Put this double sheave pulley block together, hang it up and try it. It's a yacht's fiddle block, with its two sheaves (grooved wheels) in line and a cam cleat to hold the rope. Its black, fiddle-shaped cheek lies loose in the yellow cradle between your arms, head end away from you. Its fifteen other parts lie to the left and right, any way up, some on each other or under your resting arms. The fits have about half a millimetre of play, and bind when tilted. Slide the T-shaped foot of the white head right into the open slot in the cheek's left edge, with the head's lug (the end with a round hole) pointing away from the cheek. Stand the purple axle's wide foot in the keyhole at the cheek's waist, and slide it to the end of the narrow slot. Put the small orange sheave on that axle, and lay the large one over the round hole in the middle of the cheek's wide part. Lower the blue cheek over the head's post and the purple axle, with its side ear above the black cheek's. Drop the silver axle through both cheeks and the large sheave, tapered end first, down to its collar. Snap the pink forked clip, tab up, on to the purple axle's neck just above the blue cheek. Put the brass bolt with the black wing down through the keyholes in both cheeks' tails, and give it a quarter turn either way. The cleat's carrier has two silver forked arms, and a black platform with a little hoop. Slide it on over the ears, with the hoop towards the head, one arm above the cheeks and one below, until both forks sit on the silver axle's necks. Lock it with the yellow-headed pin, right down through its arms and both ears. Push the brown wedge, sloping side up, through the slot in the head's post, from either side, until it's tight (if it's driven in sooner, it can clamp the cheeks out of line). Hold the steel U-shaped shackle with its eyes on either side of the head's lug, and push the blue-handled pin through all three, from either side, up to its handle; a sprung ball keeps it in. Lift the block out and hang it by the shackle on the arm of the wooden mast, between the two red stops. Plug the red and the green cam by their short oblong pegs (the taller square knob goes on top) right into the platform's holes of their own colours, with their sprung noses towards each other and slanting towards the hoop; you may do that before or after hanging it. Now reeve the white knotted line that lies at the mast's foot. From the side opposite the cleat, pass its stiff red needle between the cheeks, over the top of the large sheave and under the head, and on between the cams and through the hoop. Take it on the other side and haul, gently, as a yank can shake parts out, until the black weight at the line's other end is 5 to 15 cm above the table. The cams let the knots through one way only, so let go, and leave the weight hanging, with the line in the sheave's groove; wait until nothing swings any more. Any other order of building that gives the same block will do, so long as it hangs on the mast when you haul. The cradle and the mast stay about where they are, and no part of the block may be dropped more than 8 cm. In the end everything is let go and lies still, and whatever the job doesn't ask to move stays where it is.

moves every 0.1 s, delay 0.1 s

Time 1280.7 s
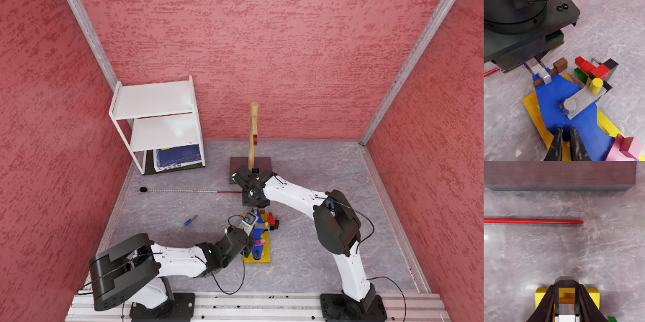C550 R516716370501594533600499500024 L512712338550554568580501440008

R498502501 L499506499
R498502501 L499506499
R498502501 L499506499
R498502501 L499506499
R498503500 L499506499
R498503500 L499506499
R499504500 L499505499
R499502500 L499506499
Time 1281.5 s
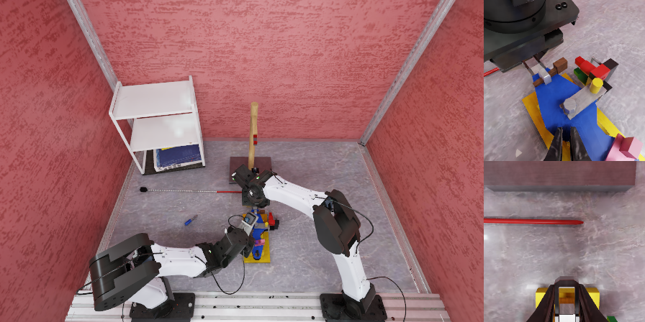C550 R516716370501594533600499500024 L512712338550554568580501440008

L499506499
L499506499
L499506499
L499506499
L499505499
L499506499
L502495498499500500500
L504484498500501499500
L492484501499504504500
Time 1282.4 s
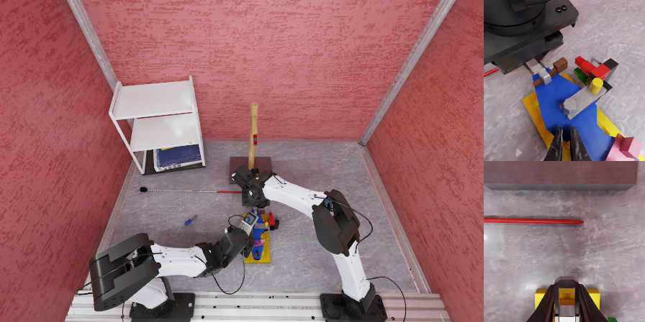C550 R516717370502595533600498500024 L511712338549556567580502440008

L481483504499508508500
L473485508498511510500
L478477511501515505500
L495473510504514499500
L497474511504515497500
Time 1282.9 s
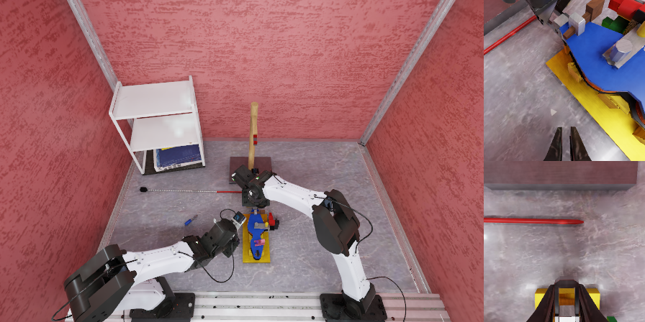C550 R516717370502595533600498500024 L494718337537575555575511435008

L494475513504516496500
L490472518505515494500
L489471520507514492500
L490473520508515491500
L488474522509515490500
